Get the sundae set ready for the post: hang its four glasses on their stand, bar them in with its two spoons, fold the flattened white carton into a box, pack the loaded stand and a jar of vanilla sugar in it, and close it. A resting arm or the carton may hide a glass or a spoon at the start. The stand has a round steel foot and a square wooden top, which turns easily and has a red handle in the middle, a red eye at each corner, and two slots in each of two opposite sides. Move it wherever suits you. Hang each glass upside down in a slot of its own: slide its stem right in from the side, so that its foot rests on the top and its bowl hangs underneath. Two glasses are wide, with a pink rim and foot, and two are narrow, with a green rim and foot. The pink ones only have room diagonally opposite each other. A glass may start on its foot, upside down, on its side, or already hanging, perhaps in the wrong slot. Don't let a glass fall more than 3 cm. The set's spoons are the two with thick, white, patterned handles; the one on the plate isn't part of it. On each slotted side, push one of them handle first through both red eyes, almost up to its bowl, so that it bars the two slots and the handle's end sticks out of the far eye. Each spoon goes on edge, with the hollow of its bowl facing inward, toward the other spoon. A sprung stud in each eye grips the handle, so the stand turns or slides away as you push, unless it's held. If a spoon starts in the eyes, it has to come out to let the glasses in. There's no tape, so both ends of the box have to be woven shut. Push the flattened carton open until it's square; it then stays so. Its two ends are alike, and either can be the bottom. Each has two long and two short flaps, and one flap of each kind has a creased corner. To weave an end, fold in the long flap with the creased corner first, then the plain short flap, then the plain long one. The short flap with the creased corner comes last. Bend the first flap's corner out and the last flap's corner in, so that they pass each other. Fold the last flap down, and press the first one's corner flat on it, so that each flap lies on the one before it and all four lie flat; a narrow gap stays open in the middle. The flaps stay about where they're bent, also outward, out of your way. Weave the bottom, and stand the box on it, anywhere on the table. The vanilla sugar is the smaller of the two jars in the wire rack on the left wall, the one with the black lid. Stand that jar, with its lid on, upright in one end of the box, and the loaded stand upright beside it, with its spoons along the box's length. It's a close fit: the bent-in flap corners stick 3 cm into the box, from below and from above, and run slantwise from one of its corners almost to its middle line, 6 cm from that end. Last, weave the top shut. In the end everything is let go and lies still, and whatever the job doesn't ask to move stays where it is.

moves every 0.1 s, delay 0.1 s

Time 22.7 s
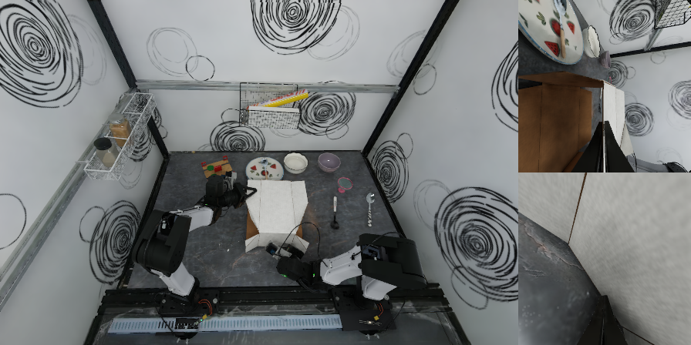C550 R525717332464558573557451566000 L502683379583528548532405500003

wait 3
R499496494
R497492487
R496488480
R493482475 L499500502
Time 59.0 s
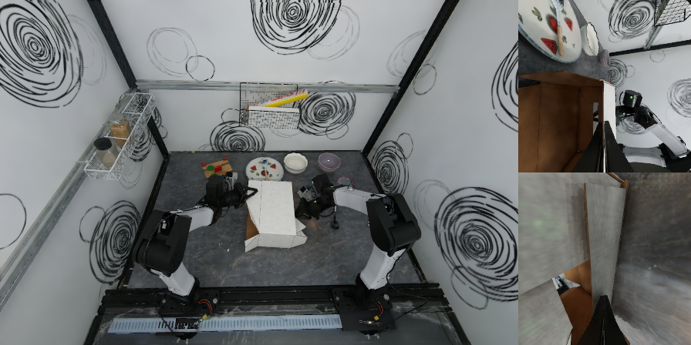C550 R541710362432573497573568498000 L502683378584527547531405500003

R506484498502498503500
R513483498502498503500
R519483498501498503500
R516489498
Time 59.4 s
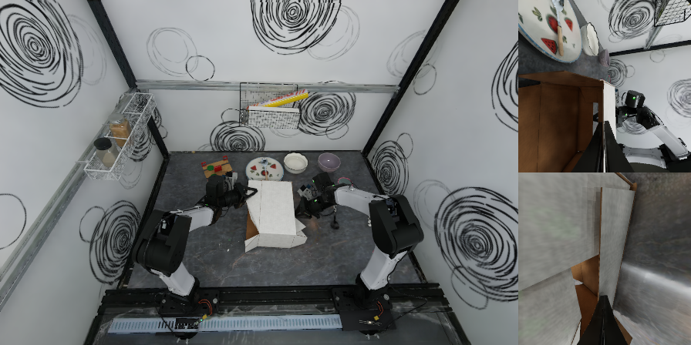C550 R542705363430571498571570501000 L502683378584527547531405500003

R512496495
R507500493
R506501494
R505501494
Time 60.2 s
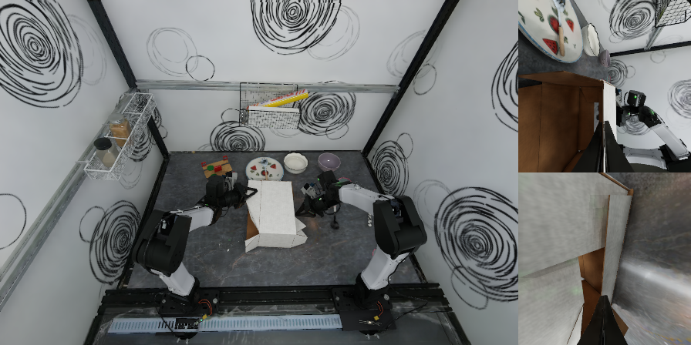C550 R544704362429571497571571501000 L502683378584528548531405500003

R501501498
R501501498
R501502499
R501502499
R500502499
R500502499
R500502499
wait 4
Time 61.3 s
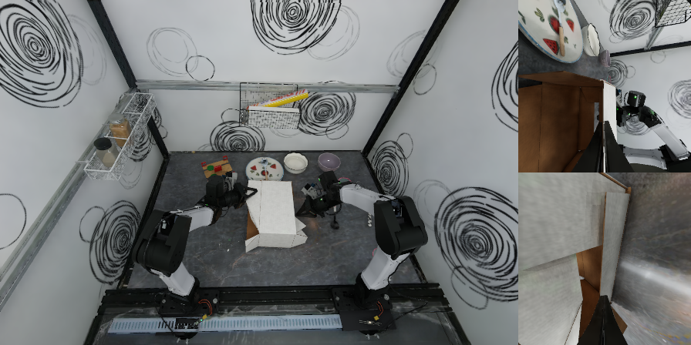C550 R545704362430571496571571501000 L502683378584528548531405500003

R509493498500500501500
R518486496500500502500
R533473492500500504500
R542463488500499506500
R542460480500498510500
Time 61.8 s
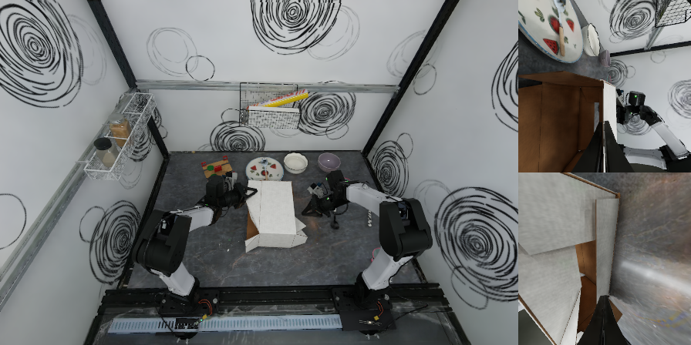C550 R554699361427569499569573498000 L502683378584528548531405500003

R538461473501497514500
R525472463500495517500
R515480457499494520500
R503491454499494521500
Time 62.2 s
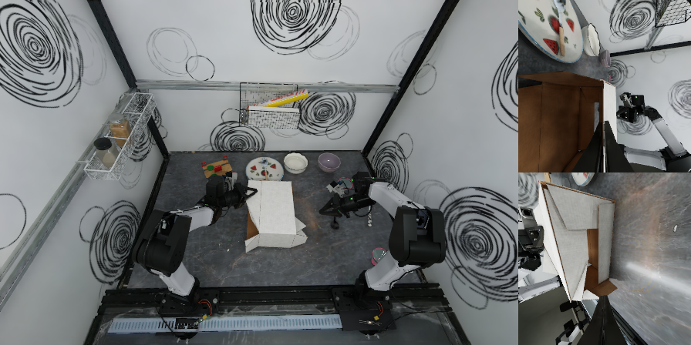C550 R567690355419558501558581499000 L502683378584528548531405500003

R498496455499495521500
R489503456500497521500
R482508457502498521500
R469520461502498518500
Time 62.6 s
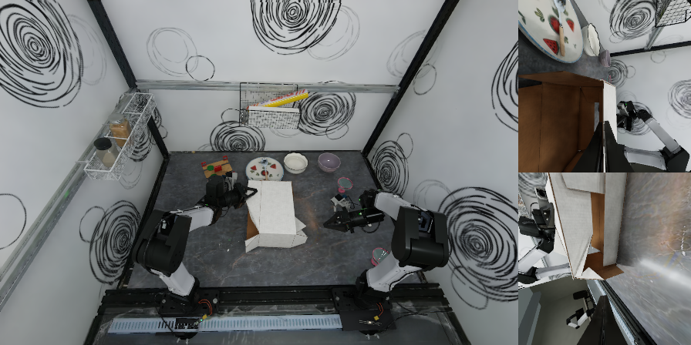C550 R565693339409541496541591497000 L502683378584528548531405500003

R460528470504499515500
R458530482506499511500
R460529493506501509500
R471518515506503507500
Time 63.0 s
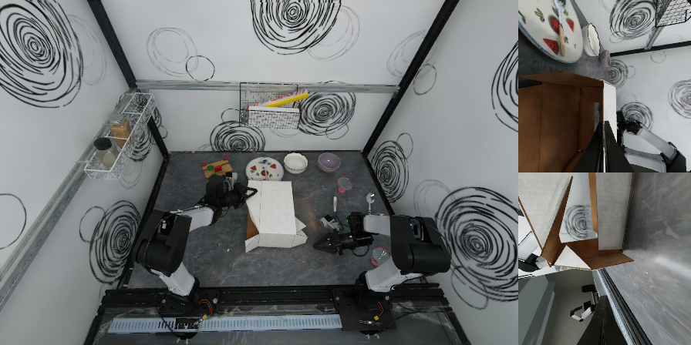C550 R555703326405532493532595497000 L502683378584528548531405500003

R478508529505504506500
R483499542504504505500
R487496544502503504500
R484495540
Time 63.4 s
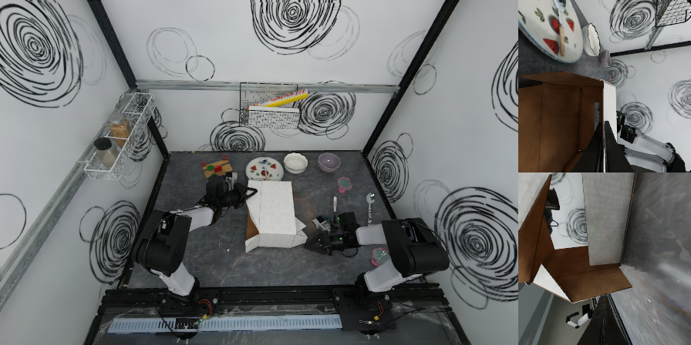C550 R548708332404528497528596499000 L502683378584528548531405500003

R481493539
R476494532
R473495529
R472496524
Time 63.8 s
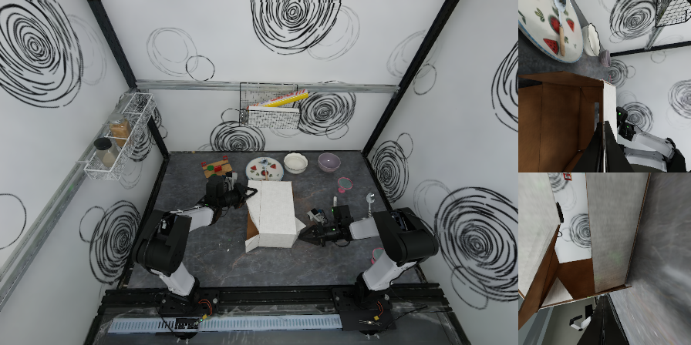C550 R542707339404526495526596497000 L502683378584528547531405500003

R472496521503501500500
R480495518504502500500
R487495517505502500500
R492495515505502500500
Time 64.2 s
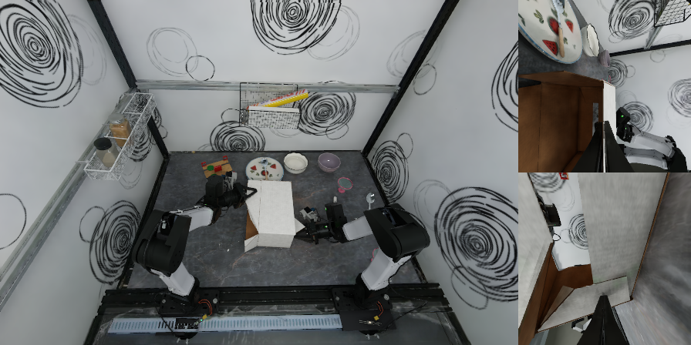C550 R537707341404526495527596495000 L501683379584527548531405499003

R493496513506501500500
R501495513506500500500
R509494514506500500500
R515493513506500500500
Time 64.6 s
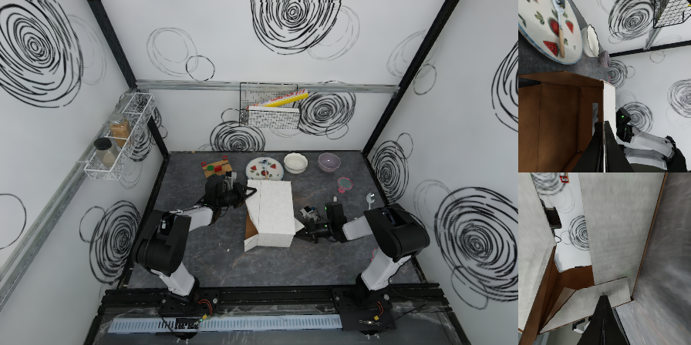C550 R537707342404527496527596496000 L501683379583527548531405499003

R520493509505500501500
R515495501
R508497496
R502497495
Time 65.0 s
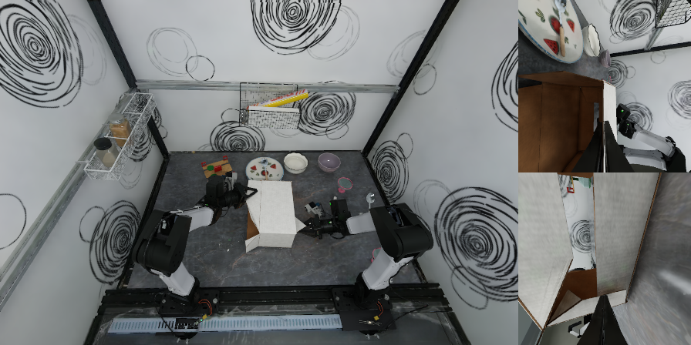C550 R542706346404528499528596498000 L502683378583528548531405501003

R501496498
R500496499
R500495500
R500496500
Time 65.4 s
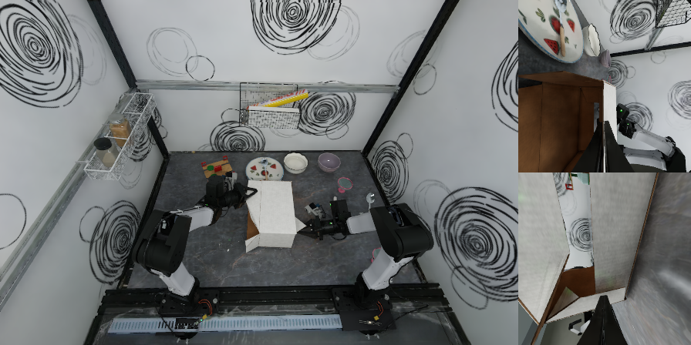C550 R542706345404527497527596499000 L502683378583528548531405501003

R500496501
hold
hold
hold
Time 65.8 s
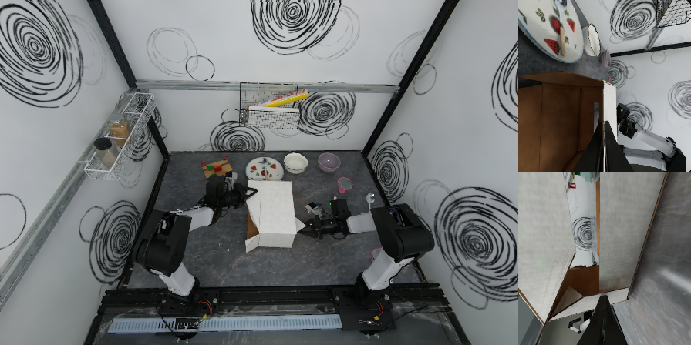C550 R542705345404526497526597500000 L502683378583528548531405501003

hold
R507492497
R514484493
R525469487500500498500
R532461479
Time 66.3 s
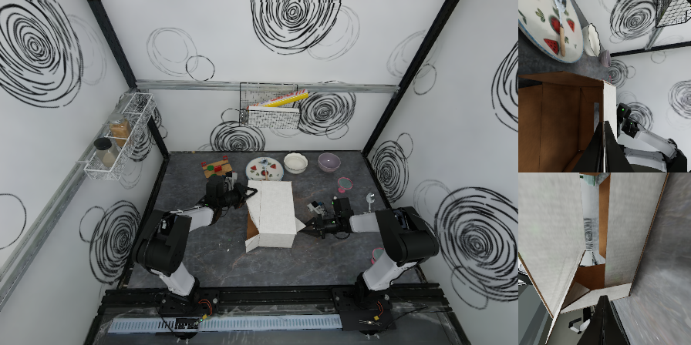C550 R546700345404527499527596503000 L502683378583528548531405500003

R535455470496498496500
R535454461492498496500
R527456460490497495500
R520457464490496493500
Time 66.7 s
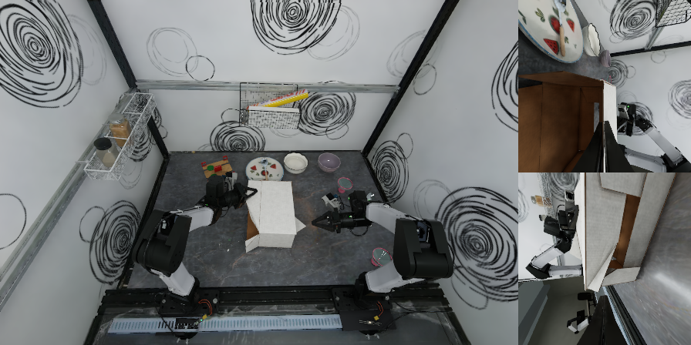C550 R558685344404529504529595507000 L502683378583528548531405500003

R508464470490495492500
R499473477490496492500
R488489488490497492500
R479500498490498492500
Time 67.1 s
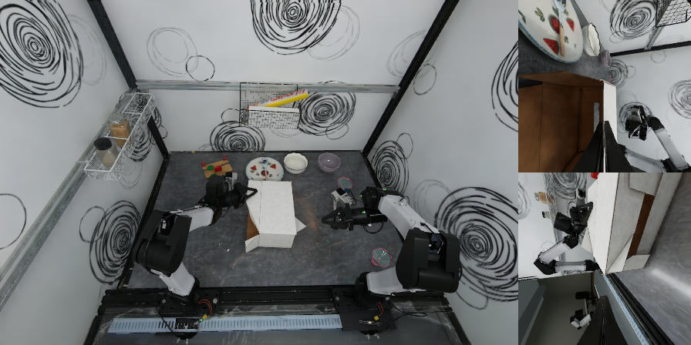C550 R559672339406535501535593508000 L502683378584528547531405500003

R468517509491499492500
R463529521492502493500
R466536524494504494500
R471537525495505495500
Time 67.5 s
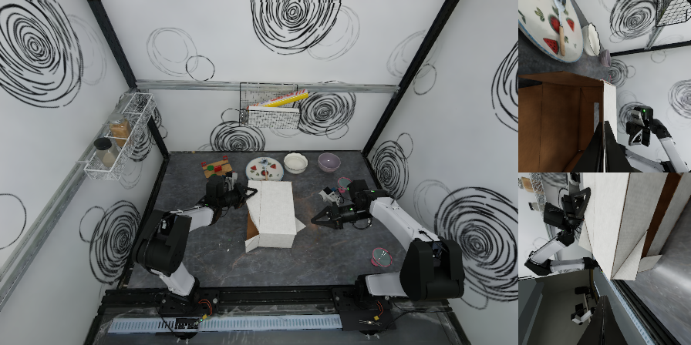C550 R548677340408539494539592505000 L502683378584528547531405500003

R484535518496506496500
R493535509497505497500
R499533500497504497500
R500531497498503497500
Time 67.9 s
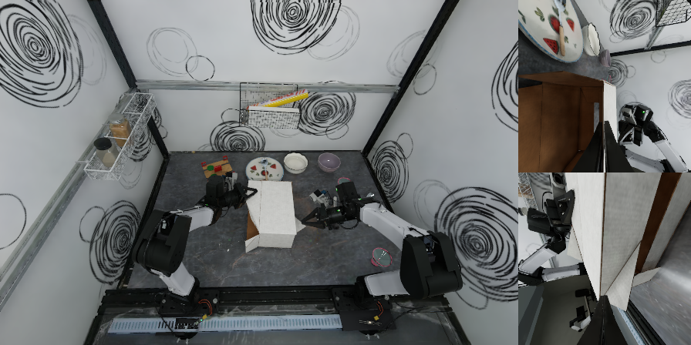C550 R544685342408540496540592502000 L502683378584528547531405500003

R497529495499502497500
R493528494499502497500
R488525495499501497500
R485521497499502497500
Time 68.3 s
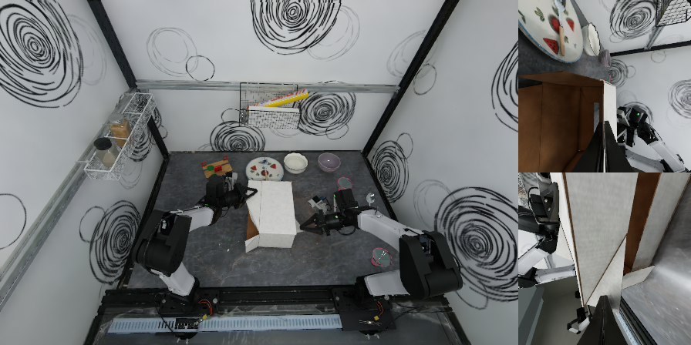C550 R542692340409540496540591502000 L502683378584528547531405500003

R483517500499502497500
R482515501499503497500
R487511503499503498500
R492510503500503498500 L499500502
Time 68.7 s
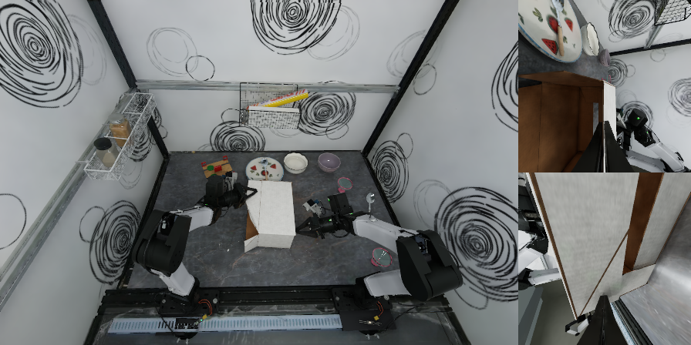C550 R538694339409541496541591501000 L502683378584527547531405499003

R496509503499502498500
R496509502
R504508501
R512507500
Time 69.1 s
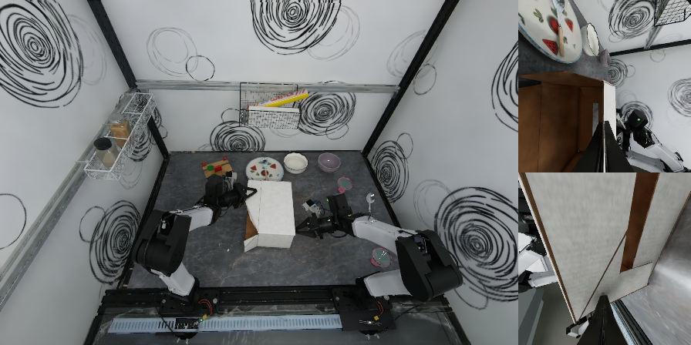C550 R538694339409541497541591500000 L502683378584527547531405499003

R519506499
R523505497
R516502496
R508500495
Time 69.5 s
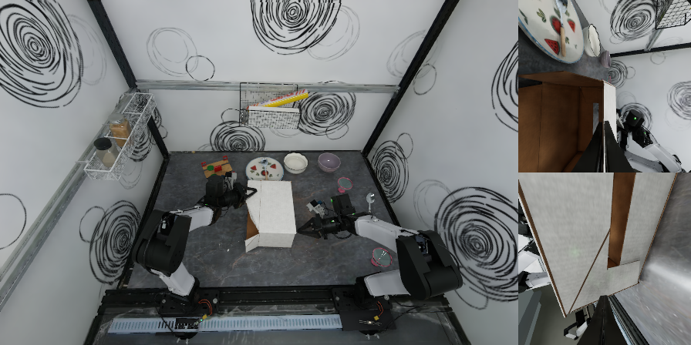C550 R543696340410543499543590500000 L502683379583528548531405502003

R503499496
R501499497
hold
hold
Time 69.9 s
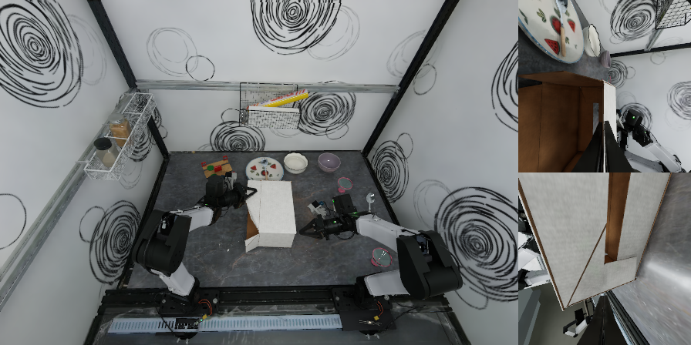C550 R544696338410543497543590501000 L502683379583528548531405501003

hold
hold
hold
hold
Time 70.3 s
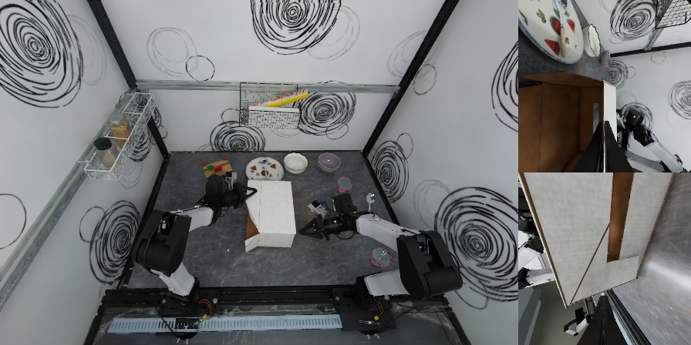C550 R544695338410543496543590501000 L502683379583528548531405501003

hold
hold
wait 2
R510501504501502496507 L498490500500501503498
R520502507501503493507 L495480500500501507498
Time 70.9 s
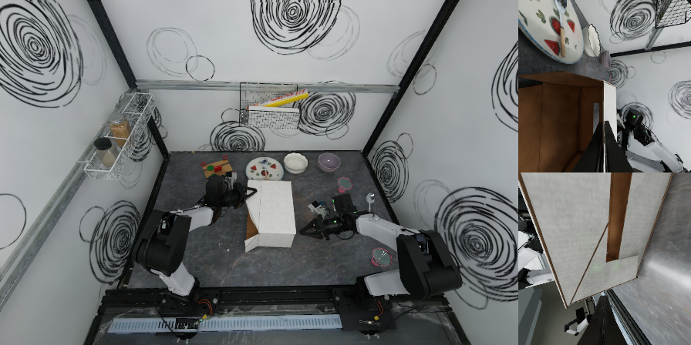C550 R544695338410543496543590500000 L502683379583528548532405501003

R536505511501505486509 L491467498500502512498
R548510511501506480507 L488457496501503515498
R561514510500507473512 L483455495501501521498
R568517508499507469509 L478462493499500527498
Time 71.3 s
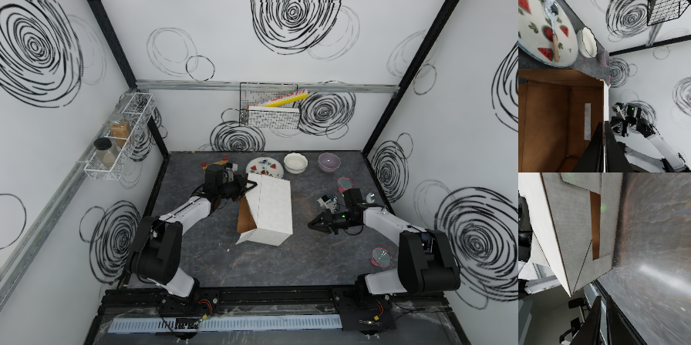C550 R557694347416554508554584499013 L501668380581536546543410495003

R573518507498506467512 L474473490496498531498
R575519506497506466508 L472479488494497534498
R576519506496506466511 L472492485494497535498
R576518507496506465507 L472502486493497536498
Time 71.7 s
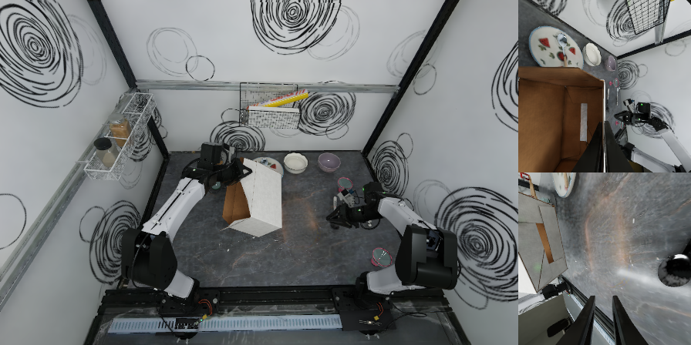C550 R580697354437575518575565493027 L494652381567555550566425494003

R577517509496507465508 L474516487492497537498
R579516511497508465505 L473521490492497537498
R580515512497509465505 L471520491494497537498
R581513515498509465500 L470516492496496537498
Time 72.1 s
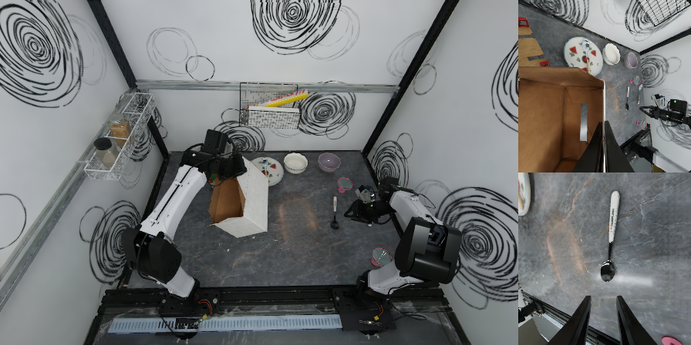C550 R603701359464591522591540485036 L490652379545575548587450497003

R576511516499508467500 L470515494497496537498
R572508516500508469500 L469516495498496537498
R559506513500507474500 L468521496498496537498
R549503511500506478500 L467525496498496537498
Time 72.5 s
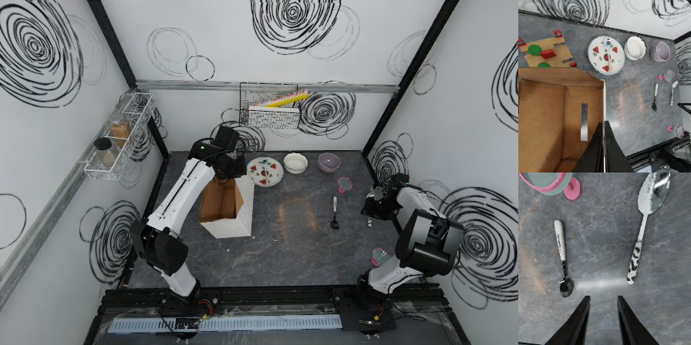C550 R623704364491597524596515478037 L485655378519586547598480498003

R533501507500504484500 L468529497499496537498
R521500504500503489500 L468530499500496537498
R513500502499502492500 L468535499500496537498
R510500501499502494500 L467539499500496538498
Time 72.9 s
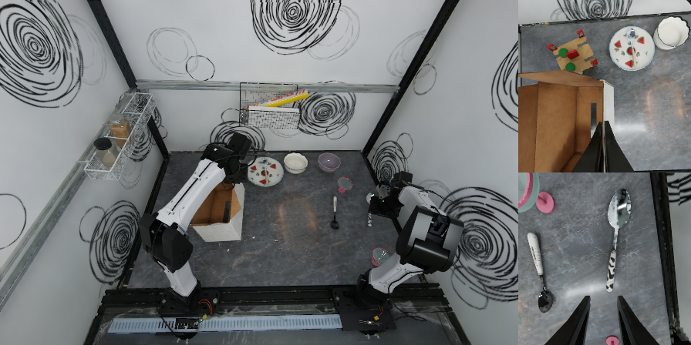C550 R629704366500597524597506476037 L479663377491588546599511498003

R508500501499502495500 L468539500500496537498
R507500500499501496500 L470535502502496536498
R506500501500501497500 L473526503503497531498
R504500501 L476520502503497527498
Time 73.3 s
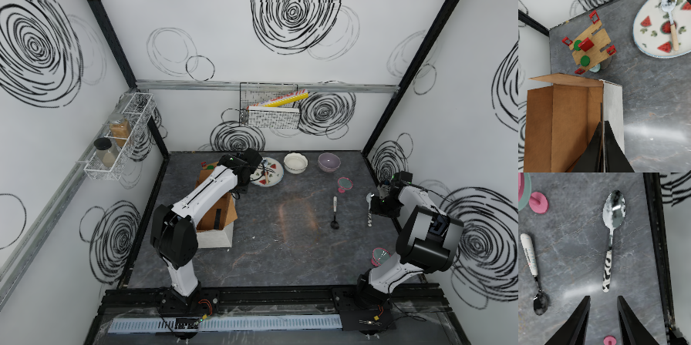C550 R630704366503597524597503475037 L473676376464582544591541498003

R502500501 L479514502503497520498
L482513501503498516498
L485512500502498512498
L488512499501498509498
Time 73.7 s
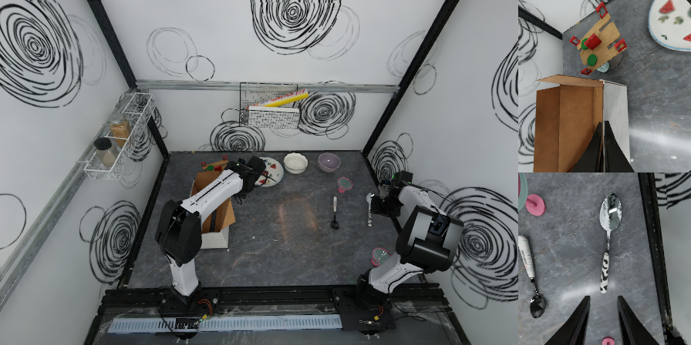C550 R631704366505597524597502475037 L471680377455577545586551500003

L490509498501499508498
L490508497500499507498
L490507496499499507498
L491505496499499507498
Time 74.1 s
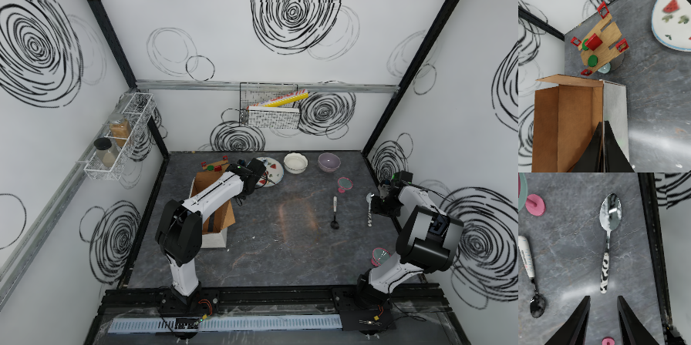C550 R631704366505597524597502475037 L471681378454576547586552501003

L490505496499499507498
L490505495499499507498
L491504496499499506498
L494501497499499504498
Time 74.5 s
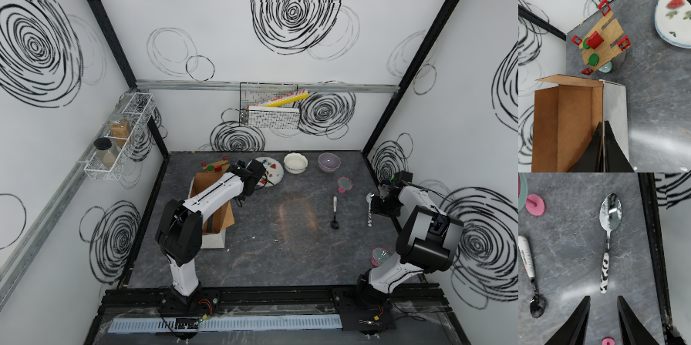C550 R631704366505597524597502475037 L469682377451574546584555501003

L496500498
L497500498
L498500499
hold
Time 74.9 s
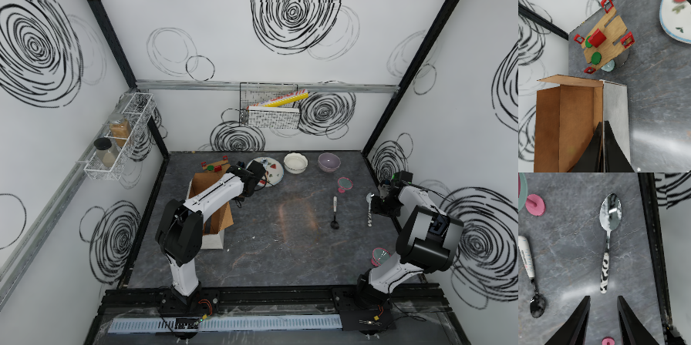C550 R631704366505597524597502475037 L468682377449573546583556501003

hold
hold
hold
R501508503500502500500 L501500500500500500538
R503515506499505500500 L501500500500500500538
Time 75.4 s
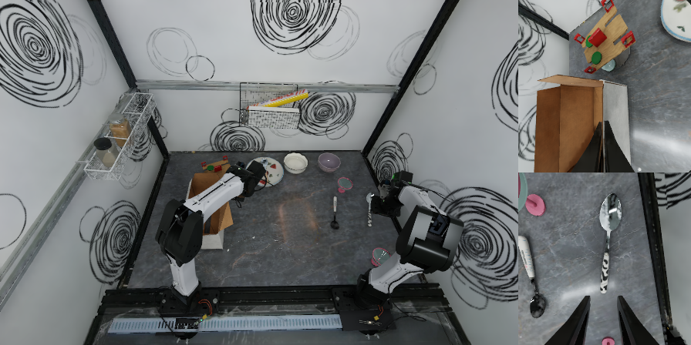C550 R631704366505597524597502475037 L468682377449573545582557501015

R504525510500506500500 L501500500500500499524
R505532512500507500500 L502500501
R505531511501506499493 L502500501
R503528509501504499493 L502500501
